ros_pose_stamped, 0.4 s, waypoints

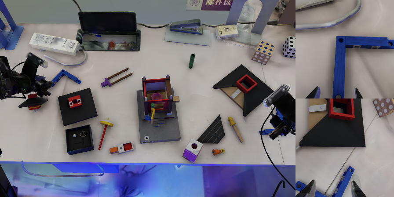R 364 -395 110, 65 8 -76, 54 -76 38, 39. L 530 368 42, 58 -38 -72, -55 -83 0, 38. Camera 0 -2 862, 48 1 -88, -1 -100 -1
right_pose: {position: {x: 0.3644, y: -0.3947, z: 0.1105}, orientation: {x: 0.874, y: 0.339, z: 0.339, w: 0.084}}
right_gripper: {position: 0.0386}
left_pose: {position: {x: 0.5298, y: 0.3678, z: 0.0417}, orientation: {x: 0.888, y: -0.266, z: 0.359, w: 0.108}}
left_gripper: {position: 0.0385}

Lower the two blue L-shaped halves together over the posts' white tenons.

right_pose: {position: {x: 0.3323, y: -0.4405, z: 0.0750}, orientation: {x: 0.925, y: 0.095, z: 0.367, w: 0.005}}
right_gripper: {position: 0.0389}
left_pose: {position: {x: 0.5299, y: 0.3671, z: 0.0422}, orientation: {x: 0.887, y: -0.266, z: 0.361, w: 0.110}}
left_gripper: {position: 0.0394}
